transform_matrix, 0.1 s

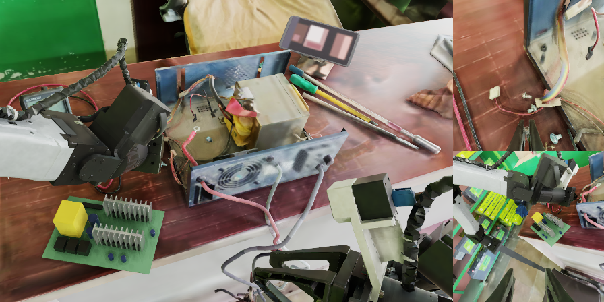R 6 -109 238, 64 68 -36, 47 -71 -53, 34. L 330 -14 36, 62 -29 -73, -37 -93 5, 7. Camera -81 3 573, 55 -25 -80, -26 -96 12
right matrix: 0.612 0.465 0.640 0.006 -0.170 -0.712 0.681 -0.109 0.772 -0.526 -0.356 0.238; gripper: 0.034
left matrix: 0.691 -0.369 0.621 0.330 -0.237 -0.928 -0.288 -0.014 0.683 0.052 -0.729 0.036; gripper: 0.007

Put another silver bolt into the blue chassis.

right matrix: 0.611 0.464 0.641 0.006 -0.172 -0.712 0.680 -0.109 0.772 -0.526 -0.356 0.238; gripper: 0.035
left matrix: 0.688 -0.362 0.629 0.331 -0.229 -0.931 -0.284 -0.015 0.688 0.051 -0.723 0.037; gripper: 0.003
